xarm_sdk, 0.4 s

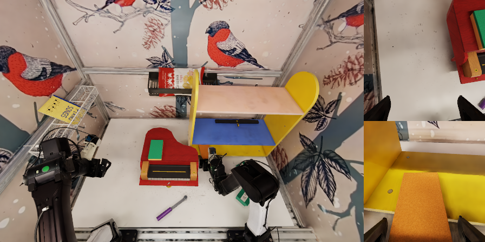R 406 -156 34, 90 13 -41, 14 -99 -1, 90. L 236 356 283, 55 -10 -83, -17 -99 1, 85. Camera -50 21 875, 67 -1 -75, 0 -100 2
right.set_servo_cartesian([405.9, -156.2, 34.3, -178.1, -65.8, 6.1])
right.set_gripper_position(810)
left.set_servo_cartesian([236.4, 356.4, 283.4, 179.4, -34.3, -9.3])
left.set_gripper_position(767)

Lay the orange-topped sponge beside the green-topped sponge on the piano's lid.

right.set_servo_cartesian([405.5, -153.2, 27.7, -179.4, -65.5, 8.6])
right.set_gripper_position(812)
left.set_servo_cartesian([236.5, 356.5, 283.6, 179.5, -34.4, -9.3])
left.set_gripper_position(775)
